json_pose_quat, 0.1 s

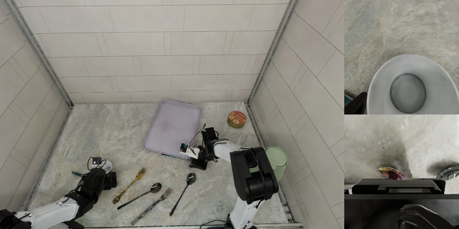R 318 -169 18, 14 48 -87, -95 33 2, 34. L 261 252 31, 77 8 -63, 7 -100 -4, 93. Camera -110 -64 889, 65 -1 -76, -2 -100 0
{"right": {"position": [0.318, -0.169, 0.018], "rotation": [0.204, -0.559, 0.788, 0.159], "gripper": 0.034}, "left": {"position": [0.261, 0.252, 0.031], "rotation": [0.032, -0.904, -0.021, -0.426], "gripper": 0.093}}

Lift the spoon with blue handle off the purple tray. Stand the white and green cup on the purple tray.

{"right": {"position": [0.324, -0.165, 0.007], "rotation": [0.203, -0.551, 0.795, 0.153]}, "left": {"position": [0.272, 0.244, 0.042], "rotation": [0.012, -0.890, -0.016, -0.455], "gripper": 0.054}}
